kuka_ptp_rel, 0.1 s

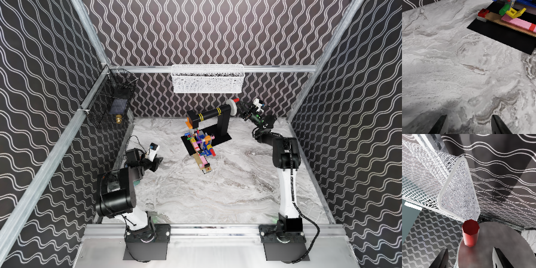R joints 2 145 102 73 -45 102, 621 -166 246, 60 72 35, 34 16 -93, 44. L joints 16 92 33 16 36 31, 372 311 69, 73 -39 -56, -49 -87 -3, 44. Camera -125 62 900, 63 0 -78, 0 -100 0

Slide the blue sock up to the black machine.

R: GRIP(43.9)
L: PTP_REL {A1 1.98, A2 0.26, A3 -0.80, A4 2.08, A5 -0.58, A6 -1.05}
L: GRIP(44.2)
